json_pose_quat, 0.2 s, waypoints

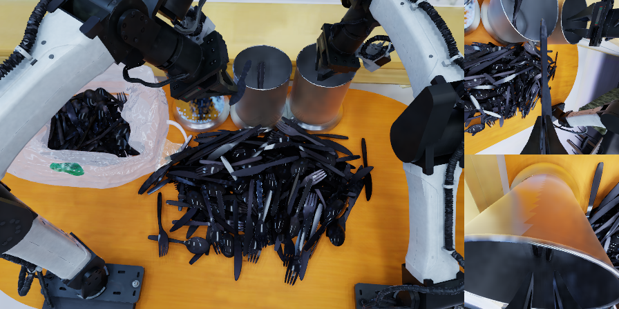R 450 -137 159, 7 26 -96, -99 -10 -9, 22. L 289 46 291, 19 -58 -79, 12 -78 61, 4. Camera -67 0 729, 46 7 -88, 8 -100 -3
{"right": {"position": [0.450, -0.137, 0.159], "rotation": [0.119, -0.741, 0.659, 0.061], "gripper": 0.022}, "left": {"position": [0.289, 0.046, 0.291], "rotation": [0.317, 0.942, 0.088, 0.073], "gripper": 0.004}}

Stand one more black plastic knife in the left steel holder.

{"right": {"position": [0.440, -0.128, 0.209], "rotation": [0.135, -0.805, 0.576, -0.046], "gripper": 0.023}, "left": {"position": [0.297, 0.066, 0.311], "rotation": [0.317, 0.913, 0.258, 0.002], "gripper": 0.001}}
